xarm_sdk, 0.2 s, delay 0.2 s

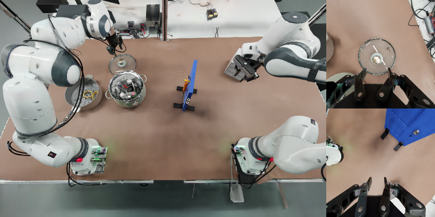R 383 -418 281, 0 0 -100, 86 51 0, 40. L 698 361 154, 2 -2 -100, 88 -47 3, 69. Camera -51 22 935, 35 1 -94, 0 -100 -1
right.set_servo_cartesian([382.7, -418.1, 280.7, -179.8, -0.1, 120.7])
right.set_gripper_position(398)
left.set_servo_cartesian([698.4, 361.1, 154.4, 178.4, 0.6, 61.6])
left.set_gripper_position(685)

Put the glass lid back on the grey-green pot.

right.set_servo_cartesian([382.7, -418.0, 280.6, -179.8, -0.2, 120.6])
right.set_gripper_position(399)
left.set_servo_cartesian([696.1, 373.5, 153.7, 180.3, -0.2, 60.6])
left.set_gripper_position(692)
